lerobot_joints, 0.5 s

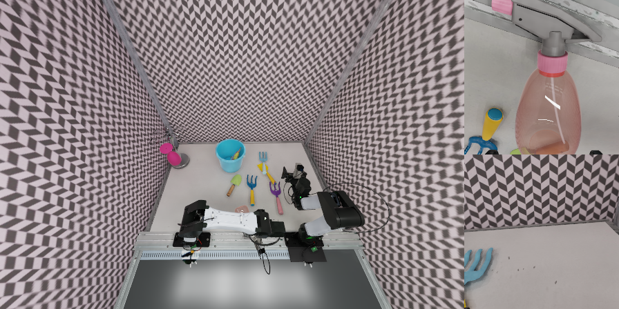R joints 3 88 14 69 7 2, 378 -308 137, 99 -8 -11, -8 -100 -2, 93. L joints -90 104 84 -75 -19 68, 54 -9 117, 31 9 -95, -34 94 -3, 59. Camera -113 67 888, 64 1 -77, 0 -100 -2
{"right_j1.pos": 2.5, "right_j2.pos": 88.2, "right_j3.pos": 14.1, "right_j4.pos": 68.8, "right_j5.pos": 7.2, "right_j6.pos": 1.9, "right_grip.pos": 100, "left_j1.pos": -90.0, "left_j2.pos": 104.3, "left_j3.pos": 84.3, "left_j4.pos": -75.5, "left_j5.pos": -19.4, "left_j6.pos": 68.3, "left_grip.pos": 63}

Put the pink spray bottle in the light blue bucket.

{"right_j1.pos": 2.5, "right_j2.pos": 88.2, "right_j3.pos": 14.1, "right_j4.pos": 68.8, "right_j5.pos": 7.2, "right_j6.pos": 1.9, "right_grip.pos": 100, "left_j1.pos": -90.7, "left_j2.pos": 104.9, "left_j3.pos": 86.0, "left_j4.pos": -77.7, "left_j5.pos": -17.2, "left_j6.pos": 69.6, "left_grip.pos": 64}
